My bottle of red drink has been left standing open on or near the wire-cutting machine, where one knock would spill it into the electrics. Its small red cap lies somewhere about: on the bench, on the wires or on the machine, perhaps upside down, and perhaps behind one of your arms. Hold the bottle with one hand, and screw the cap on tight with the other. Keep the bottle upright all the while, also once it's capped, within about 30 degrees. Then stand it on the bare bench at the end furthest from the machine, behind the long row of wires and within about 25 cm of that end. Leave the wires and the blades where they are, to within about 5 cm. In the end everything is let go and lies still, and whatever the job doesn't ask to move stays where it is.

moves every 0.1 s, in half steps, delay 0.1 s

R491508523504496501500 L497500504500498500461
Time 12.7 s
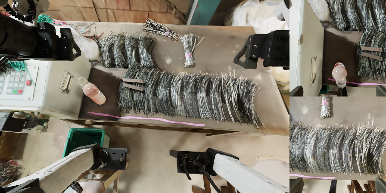C568 R570566300503589545600500493094 L441563307500587550600500499094

R482514545508492502500 L494498507500498500461
R465530589517484506500 L491498512500494500480
R451540627525478507500 L488496518500492500500
R434544648531474510500 L480488527500488500500
R422540657538472514500 L474480535504484501500
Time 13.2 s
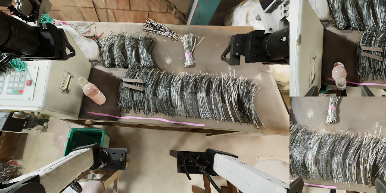C568 R565573310498588548600501502094 L441564309501588548600499500056

R409536653541470517500 L467476540504480501500
R398532644543470517500 L463478541502476502500
R384530633545468520500 L458478542502476502500
R376532625545466522500 L459482540502474502500
R365532607544466524500 L458486534500474502500
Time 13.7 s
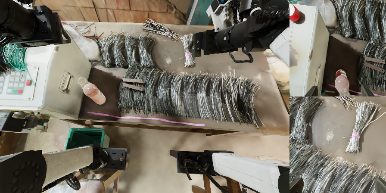C568 R547586334481578559597506524094 L435562318496588548599499511056

R360532595544464525500 L460486535500474502500
R350530575543462527500 L458488536500474502500
R344526561545462530500 L456494534498472502500
R341522538545460530500 L457498532498472502500
R338520521542458531500 L455498531498472502500
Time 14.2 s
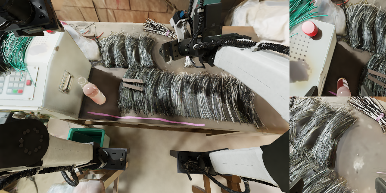C568 R520601345458564564587510548094 L429561328489587547597499524056

R341514499542456533500 L455500531498472502500
R342512483542456535500 L455502531498472502500
R349508458540456535500 L455506529498472502500
R353504443539454537500 L453508527498472502500
R365496423539454537500 L453510527498472502500
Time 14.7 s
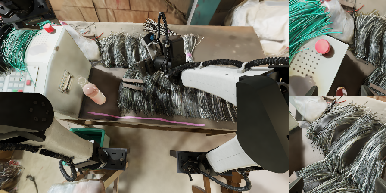C568 R491614340433547557569512571094 L422563336483588545592498538056

R374492408539452539500 L452510527498472502500
R388486391537452538500 L454512525497474504500
R399480379537452540500 L457514522497476504500
R414472366535452540500 L465512513497478504500
R425468358533452539500 L469508510497482504500
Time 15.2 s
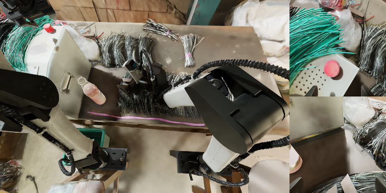C568 R469621318412528540543509590094 L415566344477587543586498550056

R446462378529458537500 L474504505497484504500
R460460400526466534500 L475504501498486502500
R477460442519478526500 L481506494496490501500
R490464469512488519500 L484504490496492501500
R495470485509492514500 L488502491495494503500
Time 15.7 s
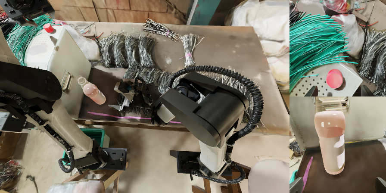C568 R460621299403511522522503597094 L412566346474587541583498556056

R498480489504494509500 L489502494495494503500
R498488489503494507500 L489502494495496503500
R498492489501496506500 L489504494495496503500
R500494492501496504500 L491506492
R499498494 L493502494
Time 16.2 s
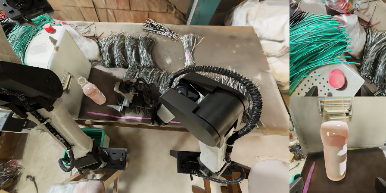C568 R460617298402506520520501598094 L411566346473588540582499557056

R499500496 L496502497
hold
hold
R500504500
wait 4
R485498501 L500506500
R471492502 L502512500
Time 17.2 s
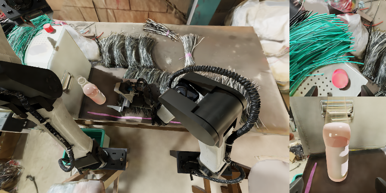C568 R459617297402505519519501598094 L411567345472588539582500558056

R443486507 L502520500
R426484519 L504500503512500502500
R435488527496506499500 L504478503518500504500
R444504531493510494500 L501482506514500503500
R454512533493512494500 L500488510512502502500
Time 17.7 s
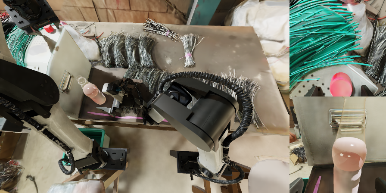C568 R449613295401502514514499599094 L411574344473590535581502558056

R457512532493510494500 L498492508510502502500
R461508529495510495500 L501494504508502502500
R468506528495508495500 L502496502
R476504528496508497500 L502496500
R479504524496508497500 L500498498
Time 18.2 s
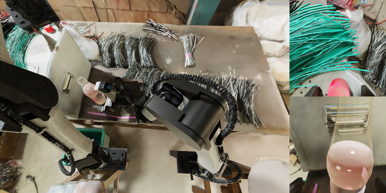C568 R442615297401504515515500599094 L410574346472588538581500558056

R479504524496508497500 L501500496
R475500521498508498500 L503502496
R473498523498508498500 L503504496
R475500523498508498500 L503504496
R483502523498506498500 L503504496
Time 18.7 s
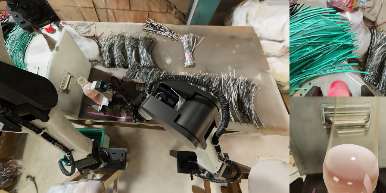C568 R439615298401504516516501599094 L410574347471587539581500559056

R489502522498506498500 L503504495
R492500521498506498500 L503504495
R494498519498506498500 L503504495
R492498519498506498500 L503504495
R494498517498506498500 L503504495
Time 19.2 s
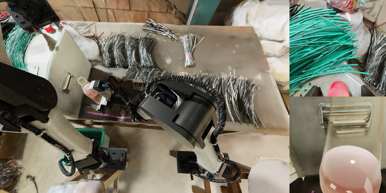C568 R437616299401504516516501599094 L410574347471587540581500559056

R498500512 L503504495
R500502508 L503504495
R501500504 L501504494
R502496502 L501504494
R500496500 L501504494
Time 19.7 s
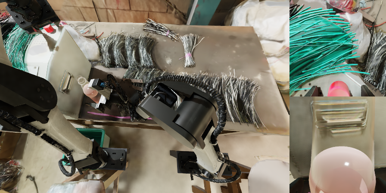C568 R437616300402506518519502598094 L410574347471587540581500558056

R500494500 L501504494
R500494500 L501504494
R500494500 L501504494
R500494500 L501504494
R500494500 L501504494
R500494500 L501504494
R498494498 L501504494
R498496498 L501504494
R500496500 L501504494
R500496500 L501504494
R500496500 L501504494
R500496500 L501504494
L501504494
R500496500 L501504494
R498496498502500502460 L501504494496500499460
R500496500502500500460 L501504494496500499460
R500496500502500500460 L507504497498500498478
R500496500502500500481 L507504497496500499489
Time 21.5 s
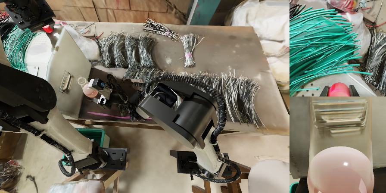C568 R437616301402506519519502598054 L409574347472587540581499558025

R500498498502500500486 L507504497496500499490
R500498498500500500486 L507504497498500500490
R500496500502500500486 L506502499
L506502501
L506504499
L504504499
L502504498
L505498497
L505494497500500500490
R505490507504500501490 L517466489507504504490
R510484512506500501490 L526440481515508505490
R508482512508500502490 L528434481515508505490
R515474524514500501490 L540418474521512506490
R523464535520500500490 L548404473529518510490
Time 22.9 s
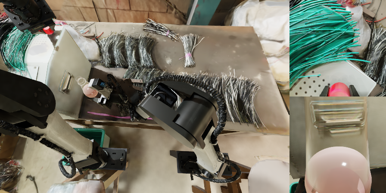C568 R437616301402506519519501598051 L412573343473588539582500557025

R526460542522502501490 L551404472531520510490
R529460547526502501490 L556402469534524511490
R525458546530498504490 L559412471536526512490
R524458544534496505490 L561426470534528511490
R525458546536496505490 L563430470537530510490
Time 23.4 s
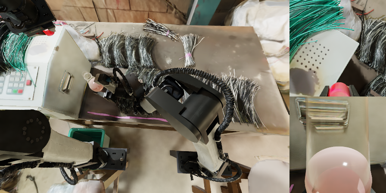C568 R443615309403507522521491597051 L422566331476586546588499548025

R524460544538494506490 L561432470539530510490
R522466541536494505490 L560436468539530510490
R514472530529494506490 L560442468541532511490
R508480518523494505490 L558450467541532511490
R502488509520492504490 L556456467541532509490
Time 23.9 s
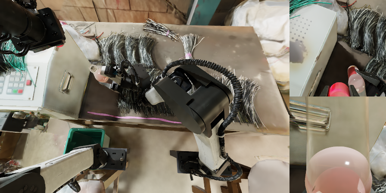C568 R448611318403503523522477595051 L435565318483582555595497532025

R499490504515492505490 L556462469541532509490
R499490504511494504490 L553468470541532509490
R499490504509496506490 L551472472541532509490
R499488504509496506490 L542478484537528508490
R499488504509498506490 L535478497534524505490
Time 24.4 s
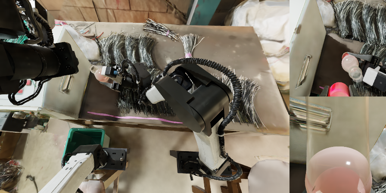C568 R448611318402503521520473594051 L445570304493577563599498515025

R499490504509498506490 L529478510530520504490
R499490504509498506490 L525476516528518504490
R499488504507498506490 L521470517528516504490
R500488502505500503490 L516458522530512502490
R500490500 L514456523530510502490
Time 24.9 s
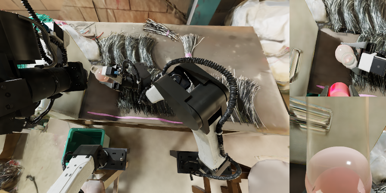C568 R448611319402500520519471594051 L449577299498577564600498505025

R500496500 L513456525528510502490
L514462523528510502490
L514462521526510501490
L514462521528510502490
L514458523528510502490
